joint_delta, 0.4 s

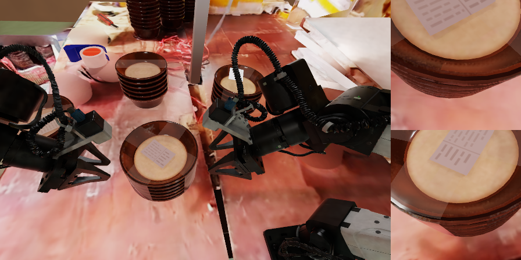R joints 29 58 38 -36 -37 -32, 165 -101 140, 9 74 -66, 96 -23 -13, 59. L joints -21 65 41 -46 41 49, 172 129 120, 2 -70 -72, -98 -17 14, 33. Camera -15 -14 465, 62 -14 -78, -13 -99 7

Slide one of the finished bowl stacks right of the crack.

R518544464614498501499 L473563437662496501499
